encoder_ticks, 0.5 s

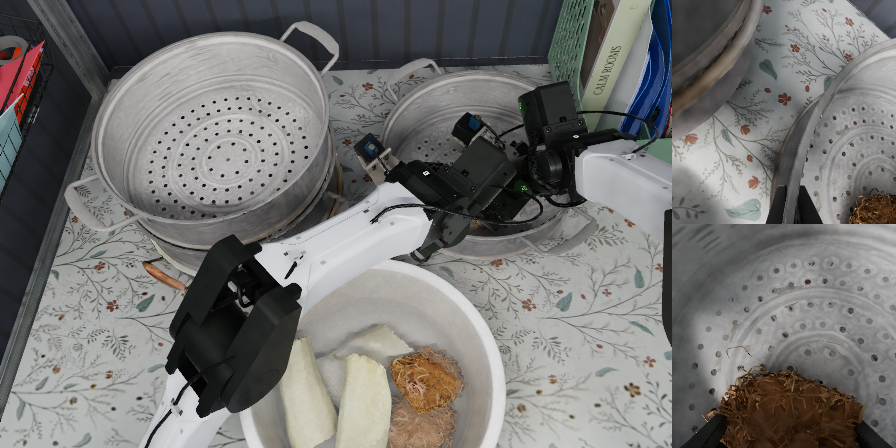R joints 15 126 89 -25 -22 -31, 482 -113 26, 31 47 -83, 78 -62 -6, 71. L joints -45 136 114 -50 -39 -83, 443 6 69, 61 27 -74, 61 -75 23, 9. Camera 3 1 793, 48 11 -87, 6 -99 -10
2216,3484,3058,1758,1803,1698,71,1533,3597,3340,1483,1599,1107,9

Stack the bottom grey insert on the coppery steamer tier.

2191,3751,3512,1555,1791,1668,31,1533,3597,3340,1483,1599,1107,0
